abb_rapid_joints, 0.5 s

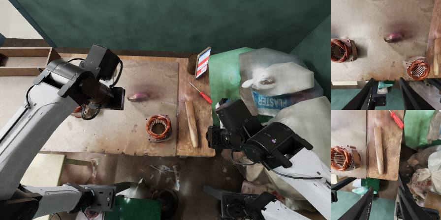R joints 36 76 64 -61 1 32, 229 -149 150, 25 16 -95, 7 -99 -14, 52. L joints -21 93 91 -75 -5 -20, 321 201 189, 23 0 -97, -1 -100 -1, 55. Camera 105 15 702, 36 2 -93, 5 -100 0
T_ROB_R: MoveAbsJ [35.9,76.0,64.4,-61.3,1.5,32.4], vmax, fine, tool0;
T_ROB_R: g_MoveTo 51.5;
T_ROB_L: MoveAbsJ [-21.3,93.4,90.7,-74.5,-4.9,-20.4], vmax, fine, tool0;
T_ROB_L: g_MoveTo 55.2;

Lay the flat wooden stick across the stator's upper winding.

T_ROB_R: MoveAbsJ [36.0,76.1,65.0,-61.5,1.5,33.8], vmax, fine, tool0;
T_ROB_R: g_MoveTo 52.2;
T_ROB_L: g_MoveTo 55.9;
